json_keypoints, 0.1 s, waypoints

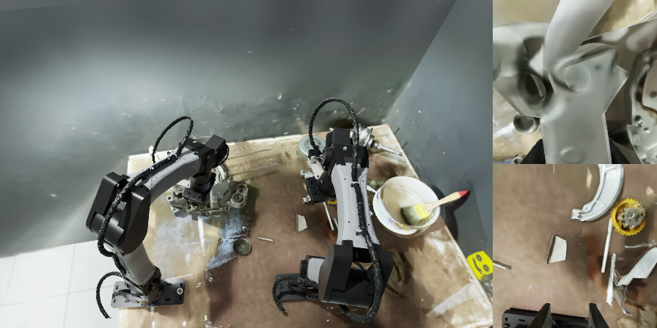R 204 -259 164, 13 2 -99, 17 -99 0, 31. L 262 91 83, 6 14 -99, 93 -36 0, 47. Camera -177 -31 922, 55 -3 -83, -4 -100 1
{"right": {"points": [189.0, -261.5, 283.1, 200.1, -233.5, 164.2, 208.8, -283.8, 164.1]}, "left": {"points": [255.5, 73.7, 202.1, 293.9, 78.4, 83.6, 231.0, 102.6, 83.3]}}

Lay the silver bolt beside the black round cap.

{"right": {"points": [188.2, -261.2, 282.7, 199.7, -233.2, 163.8, 208.4, -283.8, 163.8]}, "left": {"points": [249.5, 76.6, 188.0, 260.5, 90.9, 68.9, 240.0, 98.7, 69.9]}}
